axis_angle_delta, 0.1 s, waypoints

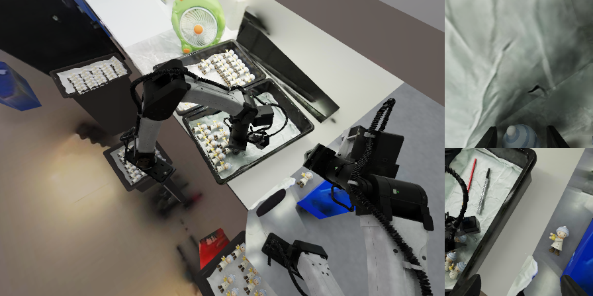R 237 -207 226, 51 30 -81, 10 -95 -29, 70. L 239 47 26, -13 -3 -99, -91 -40 13, 43. Camera -84 -90 721, 38 24 -90, 54 -84 0

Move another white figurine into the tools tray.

right position: 0.0 0.0 0.0; rotation: -0.69 -0.63 -0.35 0.5; gripper: 7.0
left position: 0.2 -0.1 0.4; rotation: -0.73 -0.64 0.25 1.2; gripper: 4.4
